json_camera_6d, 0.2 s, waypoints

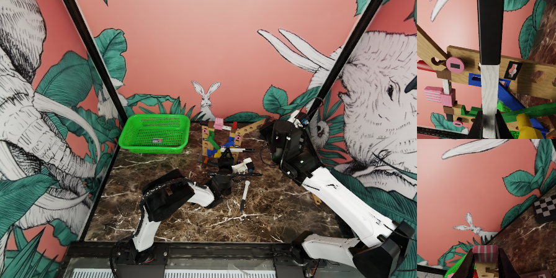R 235 -66 704, 9 -63 77, 67 61 43, 26. L 88 57 842, 14 -79 60, 18 62 76, 13. Camera 879, 1 -64 -77
{"right": {"position": [0.235, -0.066, 0.704], "rotation": [0.742, -0.474, -0.475, 0.665, 0.613, 0.427], "gripper": 0.026}, "left": {"position": [0.088, 0.057, 0.842], "rotation": [0.974, -0.004, -0.228, 0.182, 0.618, 0.765], "gripper": 0.013}}

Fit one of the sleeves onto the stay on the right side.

{"right": {"position": [0.237, -0.062, 0.709], "rotation": [0.744, -0.471, -0.473, 0.662, 0.614, 0.430], "gripper": 0.000}, "left": {"position": [0.088, 0.058, 0.842], "rotation": [0.974, -0.003, -0.226, 0.180, 0.617, 0.766], "gripper": 0.000}}
